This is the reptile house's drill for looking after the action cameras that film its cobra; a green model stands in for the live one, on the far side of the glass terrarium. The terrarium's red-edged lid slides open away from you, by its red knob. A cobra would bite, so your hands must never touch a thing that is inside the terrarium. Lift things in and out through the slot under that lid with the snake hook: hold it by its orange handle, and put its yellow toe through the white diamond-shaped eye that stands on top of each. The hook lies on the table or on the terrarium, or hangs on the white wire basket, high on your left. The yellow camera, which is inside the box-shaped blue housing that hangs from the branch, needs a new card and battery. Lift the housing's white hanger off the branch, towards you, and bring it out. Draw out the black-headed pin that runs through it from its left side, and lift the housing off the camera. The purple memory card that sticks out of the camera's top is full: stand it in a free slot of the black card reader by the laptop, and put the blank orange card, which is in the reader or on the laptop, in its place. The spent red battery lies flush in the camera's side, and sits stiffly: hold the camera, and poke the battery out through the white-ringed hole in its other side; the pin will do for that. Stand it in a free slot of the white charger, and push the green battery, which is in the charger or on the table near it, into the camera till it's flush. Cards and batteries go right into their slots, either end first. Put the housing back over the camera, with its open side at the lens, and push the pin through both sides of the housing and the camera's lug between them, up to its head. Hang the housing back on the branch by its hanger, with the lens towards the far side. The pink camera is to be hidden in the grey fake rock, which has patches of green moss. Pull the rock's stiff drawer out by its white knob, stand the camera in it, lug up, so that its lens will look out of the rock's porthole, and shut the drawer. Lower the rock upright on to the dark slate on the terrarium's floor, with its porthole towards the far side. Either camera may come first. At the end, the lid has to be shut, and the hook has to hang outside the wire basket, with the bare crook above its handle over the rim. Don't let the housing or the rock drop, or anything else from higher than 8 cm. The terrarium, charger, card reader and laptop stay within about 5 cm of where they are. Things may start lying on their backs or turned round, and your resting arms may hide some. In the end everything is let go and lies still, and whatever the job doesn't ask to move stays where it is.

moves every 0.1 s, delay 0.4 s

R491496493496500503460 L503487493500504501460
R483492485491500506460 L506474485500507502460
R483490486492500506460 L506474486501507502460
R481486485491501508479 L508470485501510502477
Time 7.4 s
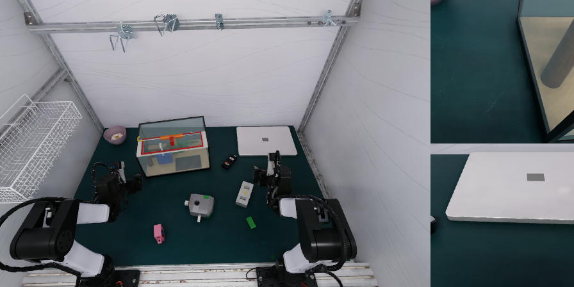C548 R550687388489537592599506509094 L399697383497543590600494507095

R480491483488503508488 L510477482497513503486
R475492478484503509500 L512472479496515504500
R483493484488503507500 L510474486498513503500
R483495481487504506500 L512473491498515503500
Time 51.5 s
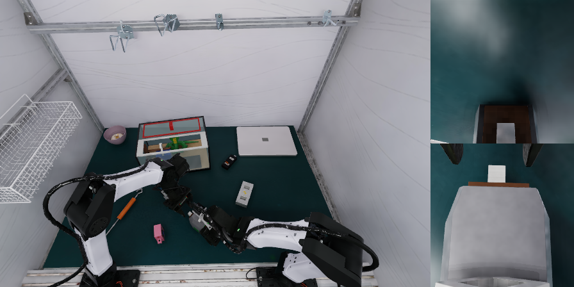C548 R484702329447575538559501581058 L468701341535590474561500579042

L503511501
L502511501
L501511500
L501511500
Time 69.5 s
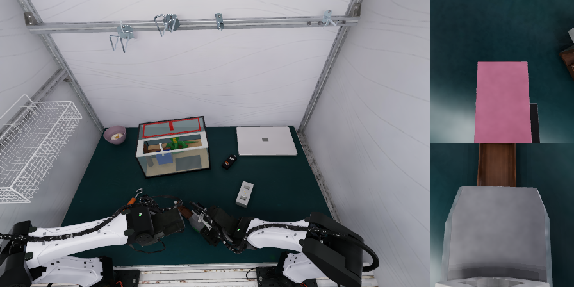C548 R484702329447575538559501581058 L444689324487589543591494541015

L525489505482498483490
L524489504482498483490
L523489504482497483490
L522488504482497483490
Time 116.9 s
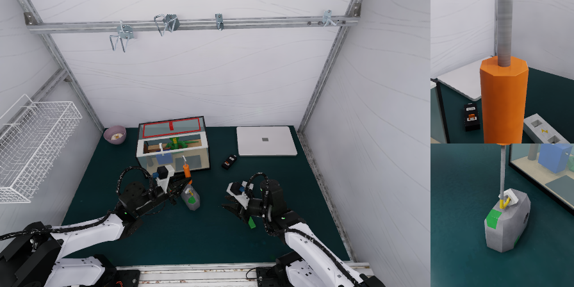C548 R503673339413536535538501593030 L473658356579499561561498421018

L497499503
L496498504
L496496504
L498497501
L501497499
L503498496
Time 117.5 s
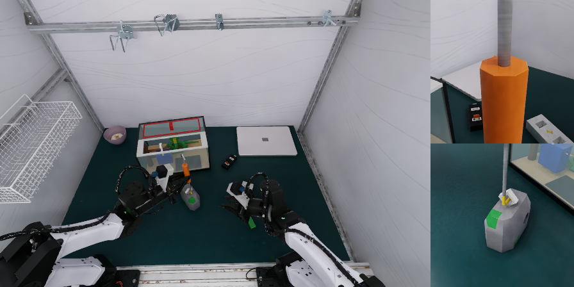C548 R503673339413536535538501593030 L471657358578499563563498422018

L503498496
L503497496
L503498496
L503497496
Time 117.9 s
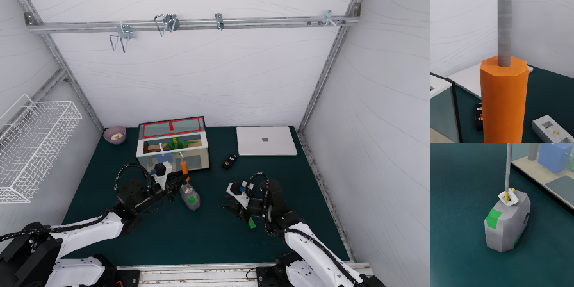C548 R503673339413536535538501593030 L470657359577499564564498423018

L503497496
L503497496
L503497496
L503497496
L503497496
L502497497
L502497497
L501497498
L501497498
L501497499
L501497499
L500497499
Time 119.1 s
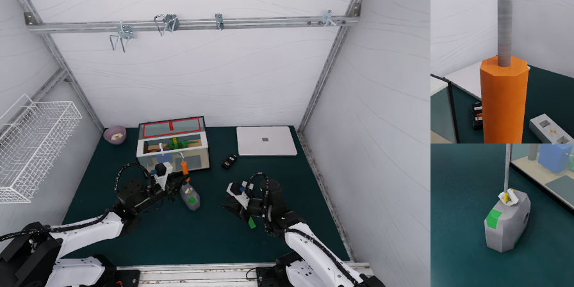C548 R503673339413536535538501593030 L471657359578500563563498422018

L500498498
L500498498
L500498499
L500498498
L500498499
L500498499
R502494514501500502500 L500492498
R503489527502500504500 L500487498
R504482539503500506500 L500475498
R502478542505498507500 L500466498
R502475540507497508500 L500457500
R501471538509497508500 L499443501504498497490
R500478526508497506500 L499445500506498496490
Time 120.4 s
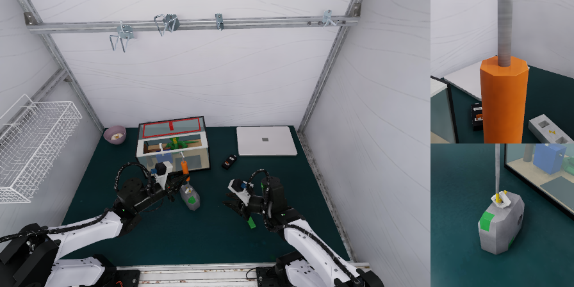C548 R504672344413535536539503592030 L471656359578500562562498422018

R500481524506497506500 L498441503508496495490
R500483524505497506500 L497441508507493495490
R502484528504498505500 L496440511507492495490
R502484529503499505500 L496433513508490495490
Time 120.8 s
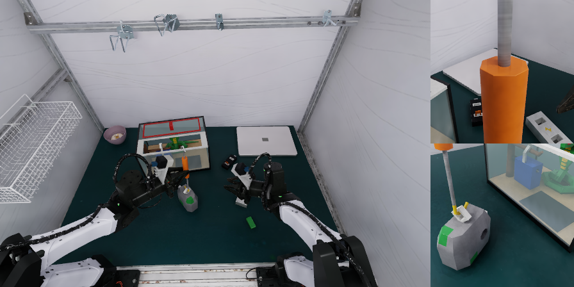C548 R505668357412528537540503592030 L471650359578507562562496422018

R502483529503499506500 L495432515508489495490
R502485528502499506500 L496435515507489495490
R503486528502499506500 L496439519507487495490
R503485529502499506500 L495444522506485496490
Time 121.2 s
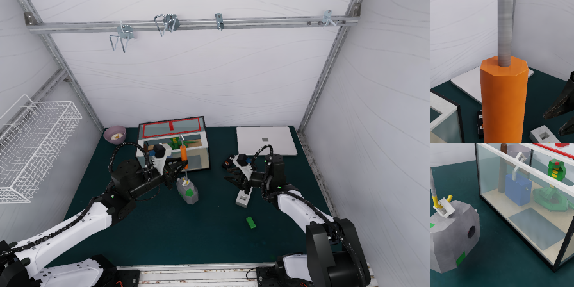C548 R506664365410523537538501593030 L471639362575507565566496425018

R503485528502499506500 L495448522505484496490
R503486529502500506500 L493445524506483496490
R504487529502500505500 L492442525507481495490
R504487528501500505500 L492442525507481495490
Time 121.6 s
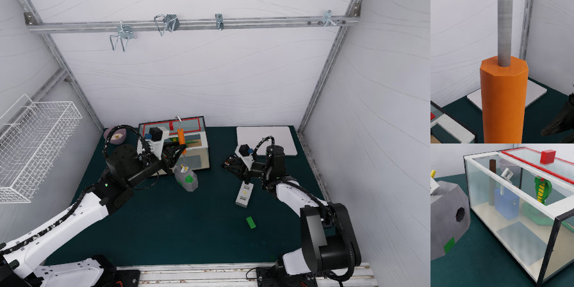C548 R506660372409518537537500593030 L471625366570505571571497430018

R504486531501500505500 L491443528507479495490
R505486532501500506500 L490445530507478495490
R504489529501500506500 L489452526507480495490
R504495519500500504500 L488455529506478495490
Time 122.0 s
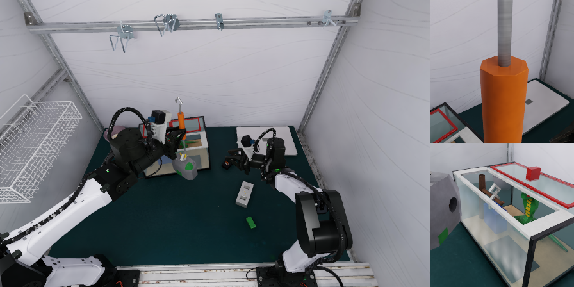C548 R507656381408512537537499593030 L471615374559507580580499440018

R502498510 L488457531506475495490
R501499505 L489461524507480495490
R502500505 L488467521507480495490
R502502505 L487471521506480495490
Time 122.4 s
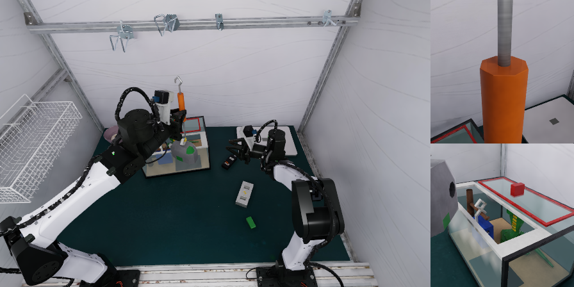C548 R508652391407506537537499593030 L471604385543506590590500457018

R502502505 L488470525507478495490
R502502505 L489474526507478495490
R502502505 L489488527507476495490
R502502505 L488496528506475495490
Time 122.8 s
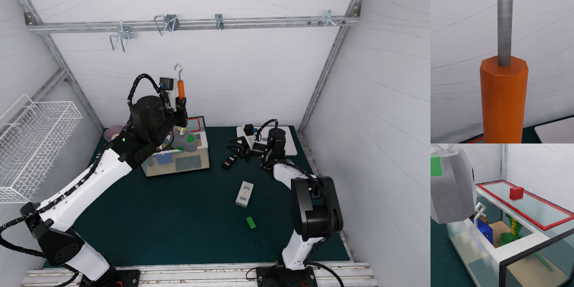C548 R508651391407505536536499593030 L470599394526506596597502474018

R502502505 L488497521506479495490
R502503505 L489497515507483494490
R502503504 L489492507509487493490
R501502503 L489487504511488491490
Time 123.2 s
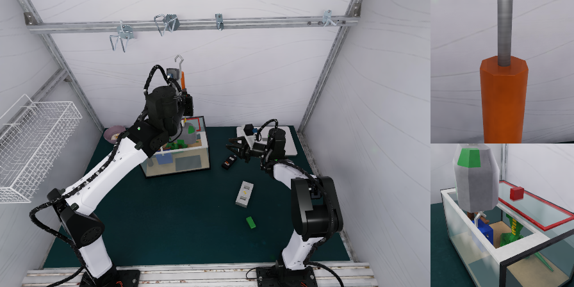C548 R508651391407505536536499593030 L470598403509505599599503491018

R501501502 L491488504511490491490
L494491504509492493490
L496496503507494494490
L497497501506496494490
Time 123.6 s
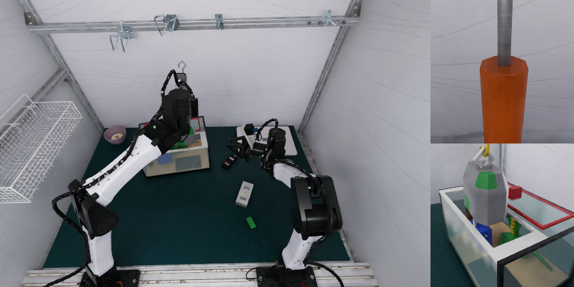C548 R509651392407505536536500593030 L468606411492507599600507507018

L497497499506496494490
L497496499507497494490
L496493498508497494490
L496491497508497493490
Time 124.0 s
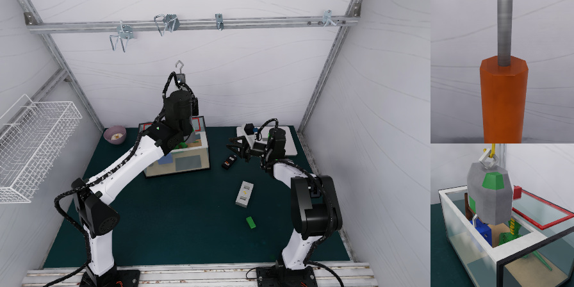C548 R509651392407505536536500593030 L467607412488504599599505512018

L495484496508497493490
L494478495509497492490
L494477495509497492490
L494478495508497493490
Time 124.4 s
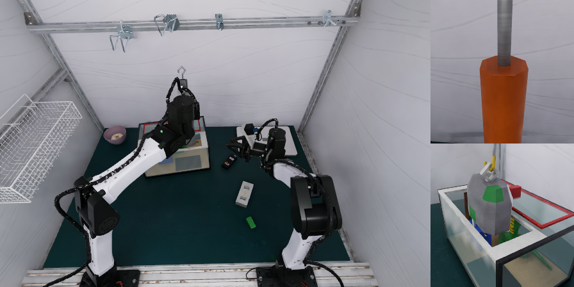C548 R509651392407505536537500593030 L468613413487506599599507513018

L494479495508497493490
L494479494508497493490
L494479495508497493490
L494480495507497493490
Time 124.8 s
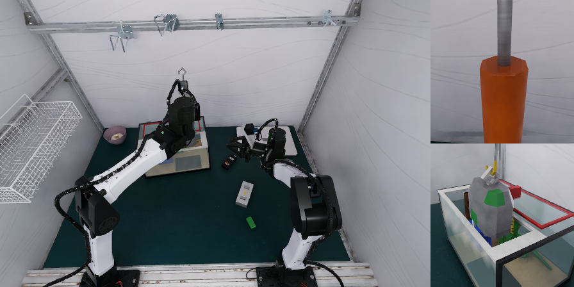C548 R509651392407505536537500593030 L468613413487505599599506513018

L494480494507497494490
L494480494507497494490
L494480495507497494490
L494480495507498494490
L494480495507498494490
L494480495507498494490
L495480494507498494490
L500500500500500500490
L500500500
hold
L501497499
